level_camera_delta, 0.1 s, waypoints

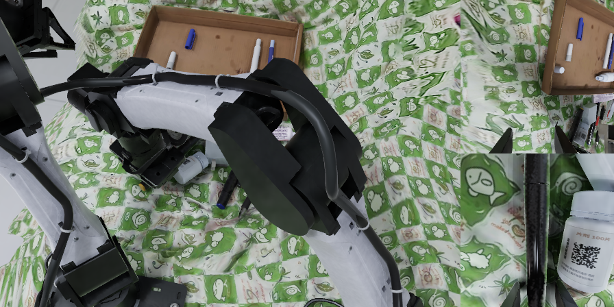R -123 679 352, 2 100 9, 78 4 -62, 29. L -277 560 521, 48 83 30, 87 -49 -6, 35. Camera 713, 0 87 50, 100 0 0

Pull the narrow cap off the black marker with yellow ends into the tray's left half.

R499500501500500500501 L498480502505499501501
